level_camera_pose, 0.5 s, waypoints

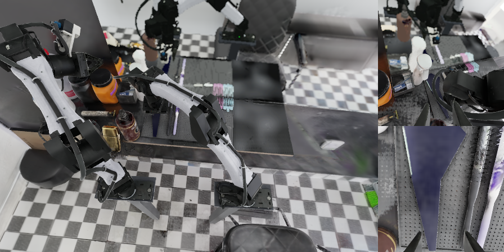R -118 756 493, 3 99 14, 100 -2 -2, 41. L -283 472 494, 54 51 67, 84 -36 -41, 23. Camera 831, 2 87 49, 100 -2 0
R470689373503599514600498498041 L429618374554551567584464459023

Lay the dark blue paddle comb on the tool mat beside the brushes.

R480669373500599516600500499040 L429618374554551567584464459024
